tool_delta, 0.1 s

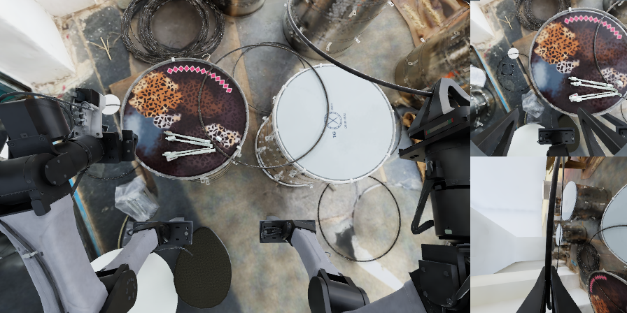R 295 249 136, 19 17 97, 3 98 -18, 7. L -267 501 126, 2 89 46, 100 -1 -1, 92. Camera 1110, 5 99 17, 100 -5 0

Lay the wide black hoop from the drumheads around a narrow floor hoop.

R550465498518520508493 L500500500
